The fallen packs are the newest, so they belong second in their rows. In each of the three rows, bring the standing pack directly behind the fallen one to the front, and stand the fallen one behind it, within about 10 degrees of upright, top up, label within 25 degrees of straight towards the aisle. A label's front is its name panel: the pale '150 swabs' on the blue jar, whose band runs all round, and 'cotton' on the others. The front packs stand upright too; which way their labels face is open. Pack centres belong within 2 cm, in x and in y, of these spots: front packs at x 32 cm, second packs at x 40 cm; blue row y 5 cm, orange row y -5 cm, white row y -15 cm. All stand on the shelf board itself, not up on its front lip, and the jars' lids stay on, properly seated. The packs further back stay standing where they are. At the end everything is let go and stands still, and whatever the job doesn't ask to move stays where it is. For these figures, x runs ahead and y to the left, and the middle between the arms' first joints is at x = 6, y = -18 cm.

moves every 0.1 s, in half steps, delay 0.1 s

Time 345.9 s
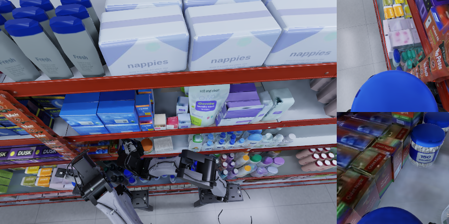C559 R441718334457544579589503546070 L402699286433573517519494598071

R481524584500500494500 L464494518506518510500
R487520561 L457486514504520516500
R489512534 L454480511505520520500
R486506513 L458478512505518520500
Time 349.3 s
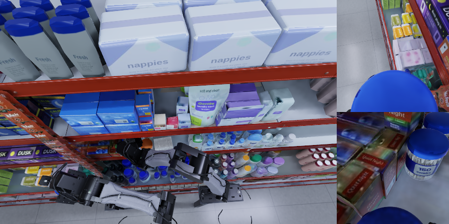C559 R438721344458545579589501547070 L389696278426565515518498598071

R503502505 L495494511502506507500
R503502505 L495494511502506507500
R501502504 L495494511502506507500
R501502504 L496494509502504507500
R500510516497500497500 L496494509502504507500
R499516527493500496500 L496494509502504507500
R498520539491500494500 L496494509502504507500
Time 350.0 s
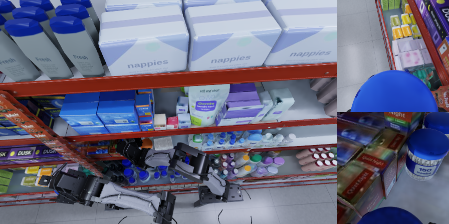C559 R438721345458545579588502547070 L389696278425565516518498598071

R502524540490500491500 L496494509504504507500
R504530534490500489500 L496494507503504505500
R505534528488498489500 L496492507503504505500
R505536522491498487500 L497492505503504505500
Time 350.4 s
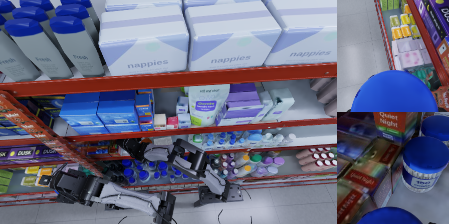C559 R437722353458546578589504545070 L389696279425565516519498598071

R506536518491498487500 L497492505503504505500
R506534516492500490500 L498492508503504505500
R506532516492500490500 L497492505503504505500
R508526510494500490500 L497492505503502505500
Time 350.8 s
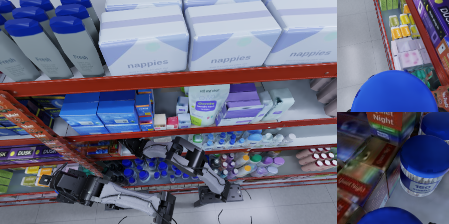C559 R436724356458548577589504545070 L389696279425565517520497598071

R511526505494500490500 L497492505503502505500
R513526499492500490514 L497492505503502505500
R511526497492500490511 L497492505503502505500
R511526497493500488506 L497492505503502505500
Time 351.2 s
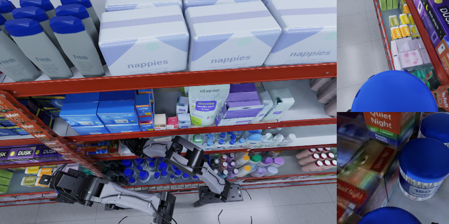C559 R436723358458548578589505545082 L389696279425564517520497598071

R512528495493500488500 L497492503503502505500
R512530493493500488500 L497494503
R514532493493500488500 L499494504
R518510486501502494500 L521512505504492493500
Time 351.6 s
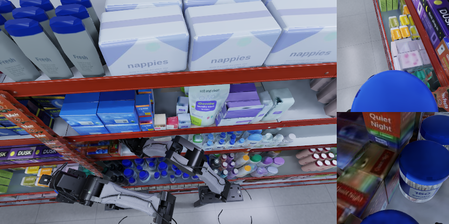C559 R436723358458547578589505545081 L388696279425564517520497598071

R522488477510502501500 L546530506503480480500
R530476462517504504500 L562536510502480476500
R539460452523506508500 L567536497500476477500
R546468433519502505500 L561522480496472484500
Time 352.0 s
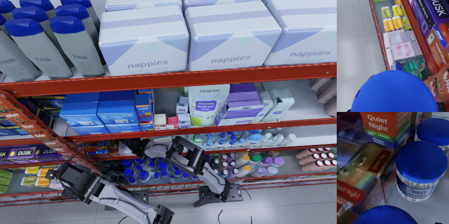C559 R438723355458542580589504545081 L395700285432571519522495598071

R552474425516500502500 L554512475494472492500
R564478428506500501500 L543502468494474500500
R571480432498502501500 L533490461494474507500
R566480445495504503500 L522484456494474509500
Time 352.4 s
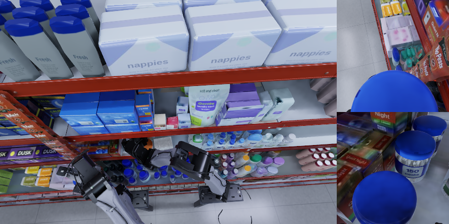C559 R446722344456540580588501548081 L403703287434573517520496598071

R568482443491504502500 L517478459495478513500
R574492438488504499500 L512474460496482517500
R576500439486504497500 L510472461496484517500
R581506434485504492495 L507468465501488521500
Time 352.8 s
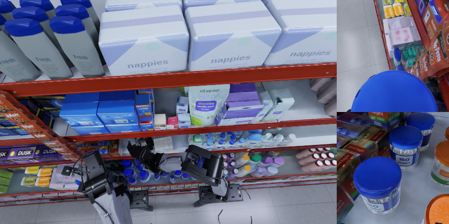C559 R454718337454541579587506549081 L406702287431571516520497598071

R586512431485502488495 L504464468504492526500
R572518444487502486491 L500470469503490521500
R571524448487502484491 L503480480504496517500
R575534449488502482491 L508488494504502516500
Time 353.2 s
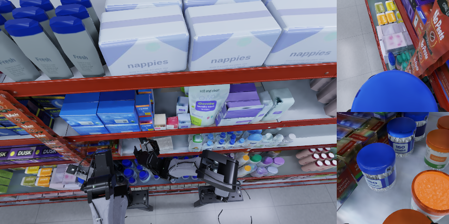C559 R461716330452544576586508550069 L408700289428566521523495597071

R587552442485500480491 L523506516503518511500
R591556443485500480491 L528522522499520506500
R573548457486500484491 L514524503494508507500
R576558462486500482491 L513528499491508510500
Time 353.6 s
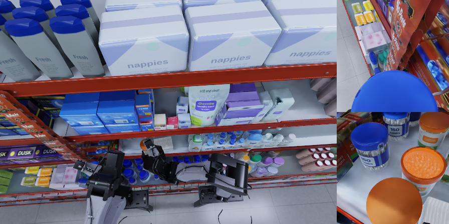C559 R470721323454550573586505551056 L416702297434565538541488591071

R580566461484500481491 L518530503491514510500
R576566462486498482491 L512526501491514512500
R555548469487498484491 L515526504492518515500
R535530476490500489491 L524528512492526516500
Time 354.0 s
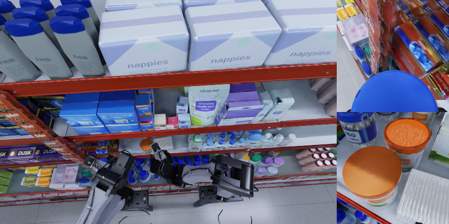C559 R478727321457555571586502551043 L422707301441566546551487585071

R519524484493498496491 L537532526496538517500
R513526491494498499491 L537530534499538518500
R513526491495498497491 L518514525504524516500
R514536495495498495491 L520508534508528518500
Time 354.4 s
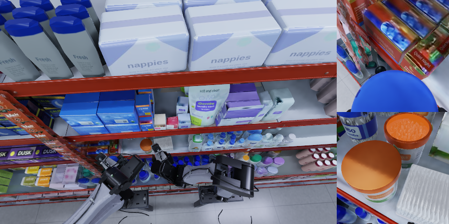C559 R477727320455555571586505551029 L431714306452567557568488572071

R517546498496498493491 L527506546509536521500
R519542499496500493491 L518504536507530522500
R520540503496500491491 L523498539509532521500
R519538507496500491491 L530496543512538524500
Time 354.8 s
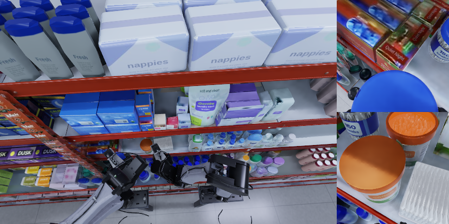C559 R476730321455555570586505552017 L436716311459564565578488562071

R517538513496498491493 L528506536511540528500
R514536516496498491500 L524512529509538529500
R510526519496498491500 L508502517506524524500
R505522520498496493500 L498494510505512520500
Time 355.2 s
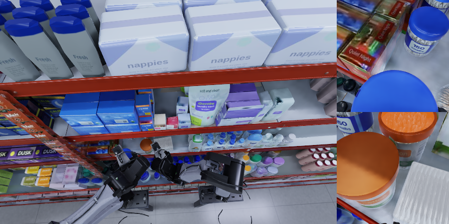C559 R477734324456557570586504551007 L443720316470559575590491542071

R500516525498496493500 L488488505506504516500
R496510530 L485492500505500514500
R495506534 L482494497503498513500
R497508534 L480496497503498513500
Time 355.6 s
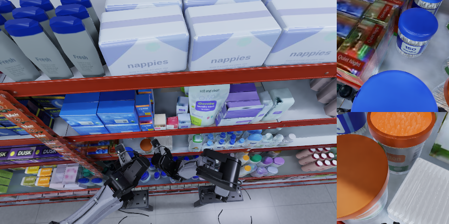C559 R476735330457558569586503551007 L444719318472558577591492540071

R497510534 L481496495503496513500
R497512534 L481496495503496513500
R497510534497498497500 L481496495501496513500
R501508535497500497500 L479496495501496513500
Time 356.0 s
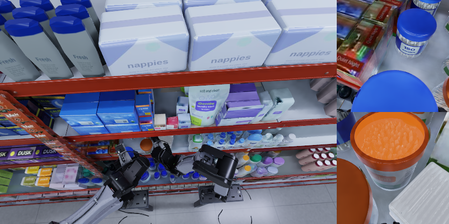C559 R476735336457558569586503551007 L444719318473558577592492539071

R503508521 L479496495501496513500
R504510507 L481496495501496513500
R517504482498496493500 L481498495501496511500
R530498464496496491500 L481498495501496511500
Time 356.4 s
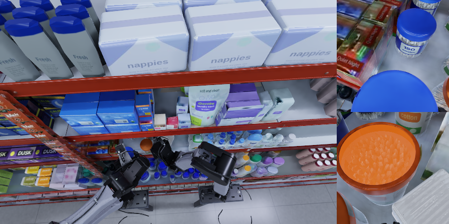C559 R475735340457558570586503550007 L444719318473558577592492539071

R540488457497488487500 L481498495501494511500
R549480455498480483500 L481498495501496511500
R549484461499472479508 L481498495501496511500
R551496470498468475508 L481498495501494511500
